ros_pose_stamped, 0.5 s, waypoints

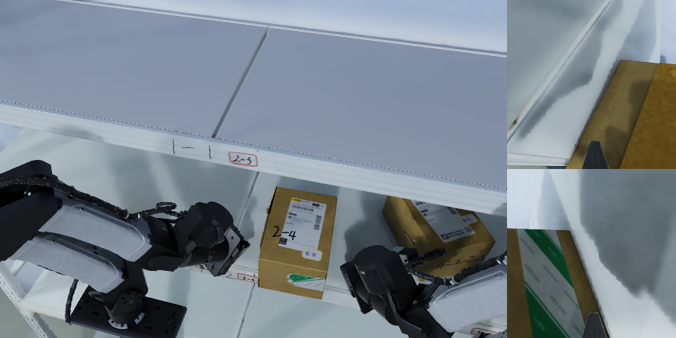R 198 -88 41, 69 43 -58, -35 -50 -79, 0. L 194 130 46, 65 -42 -63, 48 -40 78, 0. Camera -338 -34 828, 68 19 -71, 26 -97 0
right_pose: {position: {x: 0.1981, y: -0.0884, z: 0.0415}, orientation: {x: -0.823, y: 0.336, z: -0.268, w: 0.372}}
right_gripper: {position: 0.0000}
left_pose: {position: {x: 0.1942, y: 0.1300, z: 0.0463}, orientation: {x: 0.808, y: 0.400, z: 0.220, w: 0.372}}
left_gripper: {position: 0.0000}

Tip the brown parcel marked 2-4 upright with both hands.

right_pose: {position: {x: 0.2485, y: -0.0703, z: 0.0558}, orientation: {x: -0.825, y: 0.314, z: -0.278, w: 0.378}}
left_pose: {position: {x: 0.2426, y: 0.1215, z: 0.0550}, orientation: {x: 0.802, y: 0.386, z: 0.229, w: 0.393}}
